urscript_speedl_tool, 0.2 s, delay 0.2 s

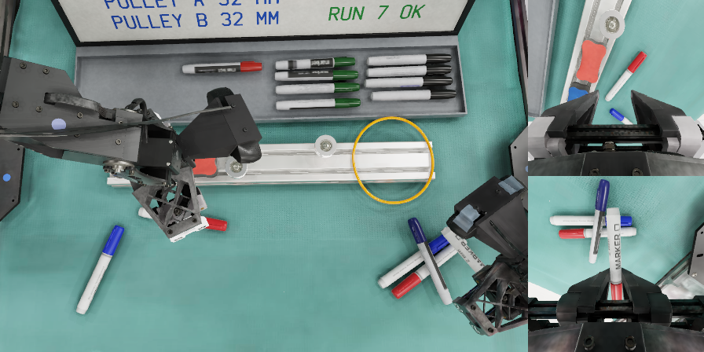R 295 595 -20, 2 100 1, 81 -2 58, 12. L -119 575 99, 4 100 -3, 43 -4 -90, 45. Camera 681, -1 98 20, 100 1 0

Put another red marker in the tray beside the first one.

speedl(in_tool([0.000, 0.000, 0.000, 0.00, 0.00, 0.00]), a=5) # right
rq_move(255) # right
speedl(in_tool([-0.020, 0.034, 0.031, 0.04, -0.05, 0.64]), a=5) # left
rq_move(79) # left
